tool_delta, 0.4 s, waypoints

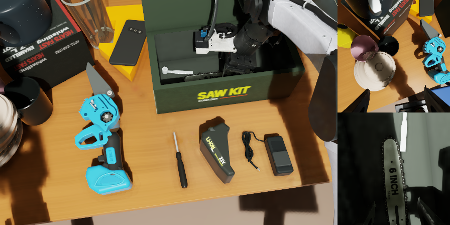R 121 650 459, -34 94 4, 4 -3 100, 60. L -367 416 264, 12 89 44, 97 -1 -23, 74. Camera 711, -3 89 45, 100 4 0

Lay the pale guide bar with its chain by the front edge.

R484499541503506498501 L500500500500500500499
